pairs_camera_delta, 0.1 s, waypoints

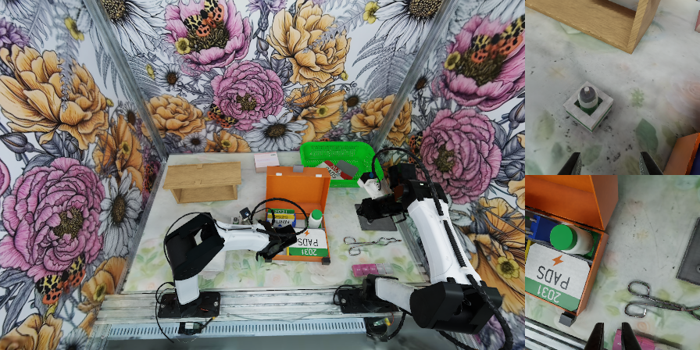R 340 126 762, -28 33 90, 94 -9 32, 15. L -53 202 868, -40 -18 90, 83 -48 28, 45. Camera 881, 0 -65 -76

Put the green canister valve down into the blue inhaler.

R: position x=+8 y=-23 z=+1 rotation rx=+7.0 ry=+6.9 rz=-4.4 grip=+1 | L: position x=-24 y=-4 z=+17 rotation rx=+3.2 ry=-3.2 rz=+2.0 grip=+1
